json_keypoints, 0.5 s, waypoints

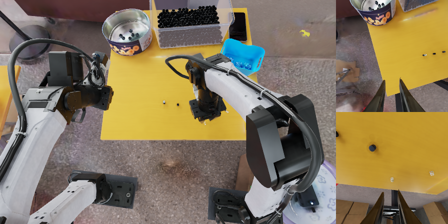R 270 -84 50, -20 -10 -97, 37 -93 2, 25. L 292 238 151, 49 -9 -87, -18 -98 0, 26. Camera 55 -5 713, 32 8 -94, 12 -99 -4
{"right": {"points": [294.3, -71.8, 166.6, 261.9, -62.7, 49.2, 278.6, -104.6, 50.0]}, "left": {"points": [232.5, 248.5, 254.7, 287.5, 215.3, 150.8, 295.9, 260.7, 151.0]}}

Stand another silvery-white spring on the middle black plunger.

{"right": {"points": [322.6, -66.9, 123.2, 266.7, -63.9, 14.6, 283.2, -107.0, 14.7]}, "left": {"points": [232.4, 248.2, 254.8, 287.6, 215.4, 150.9, 295.8, 260.2, 151.1]}}
